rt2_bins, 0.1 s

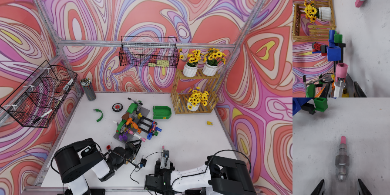R 169 -101 29, 83 -6 -56, -7 -100 0, 44. L 254 39 66, 72 -65 -25, -23 12 -97, 29. Camera -90 15 818, 70 -1 -72, 0 -100 2

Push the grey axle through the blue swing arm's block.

0 127 127 126 128 128 127 134 128 128 128 128 128 128 169
